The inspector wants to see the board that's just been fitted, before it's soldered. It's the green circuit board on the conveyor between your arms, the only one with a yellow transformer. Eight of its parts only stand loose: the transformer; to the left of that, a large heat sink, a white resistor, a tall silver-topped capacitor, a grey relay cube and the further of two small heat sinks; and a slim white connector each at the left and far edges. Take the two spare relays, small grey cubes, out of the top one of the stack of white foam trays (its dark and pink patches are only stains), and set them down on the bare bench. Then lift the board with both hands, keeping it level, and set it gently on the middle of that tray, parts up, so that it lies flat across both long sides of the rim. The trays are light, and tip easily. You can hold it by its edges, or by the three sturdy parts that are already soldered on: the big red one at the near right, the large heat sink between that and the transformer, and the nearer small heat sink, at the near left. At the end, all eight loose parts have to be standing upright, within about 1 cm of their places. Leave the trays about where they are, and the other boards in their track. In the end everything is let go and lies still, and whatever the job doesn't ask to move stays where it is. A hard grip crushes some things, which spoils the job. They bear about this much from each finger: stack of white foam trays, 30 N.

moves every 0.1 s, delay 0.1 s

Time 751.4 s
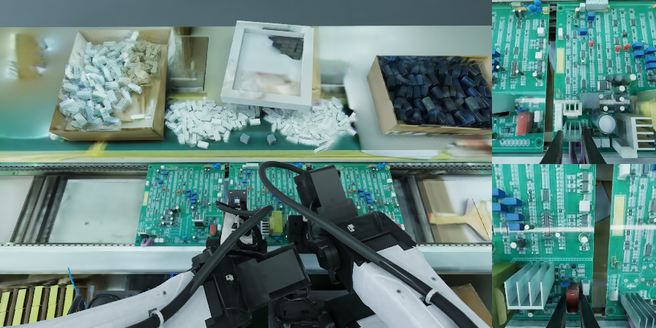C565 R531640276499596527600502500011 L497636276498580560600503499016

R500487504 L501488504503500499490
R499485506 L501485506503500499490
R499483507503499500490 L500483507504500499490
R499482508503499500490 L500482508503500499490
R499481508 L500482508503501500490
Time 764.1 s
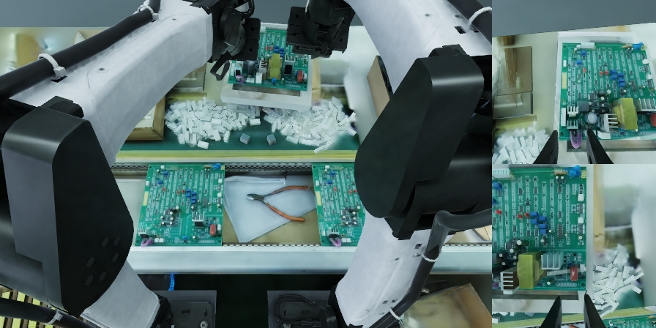C565 R531599356502592540599504487018 L497594360511571570599499486023

L500504500
L500504500
L500504500
L500504500
L500504500
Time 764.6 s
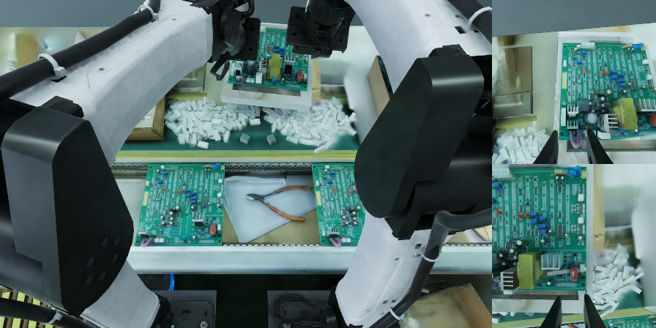C565 R531599356502592540599504487018 L497594360510571570599499486023

L500504500
L500504500
L500503500
L500503500
L500503500
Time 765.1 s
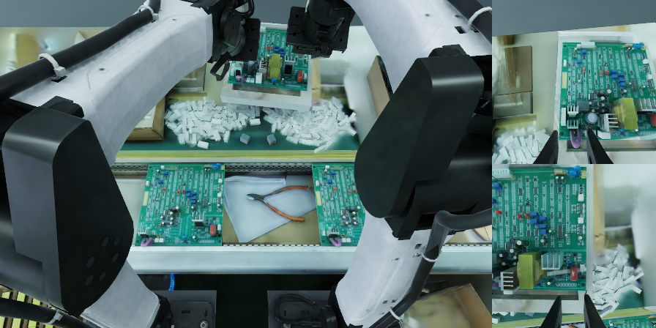C565 R531599356502592540599504487018 L497595360510571569599499486023

L500503500
L500502500
hold
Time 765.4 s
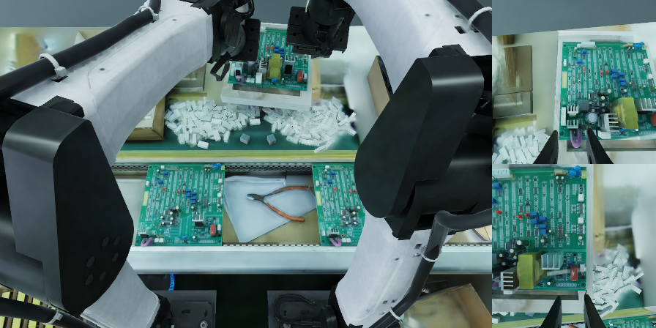C565 R531599356502592540599504487018 L497595360510571569599499486023

done
